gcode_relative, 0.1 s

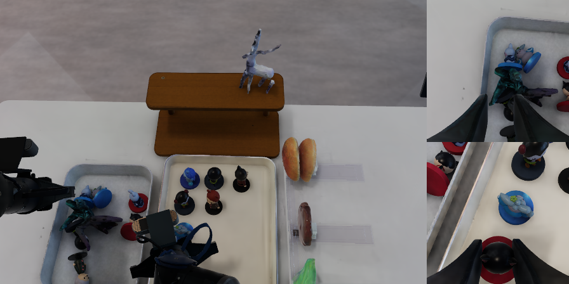R 246 111 72, 47 16 -87, 34 -94 1, 23. L 306 339 185, 43 5 -90, 11 -99 0, 21. Camera 5 -12 866, 52 7 -85, 6 -100 -4

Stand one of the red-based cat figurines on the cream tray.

T1 G91 G1 X2.5 Y-0.4 Z-4.8 A0.0 B0.0 C0.0 S0.0
T2 G91 G1 X0.0 Y0.0 Z0.0 A0.0 B0.0 C0.0 S21.3
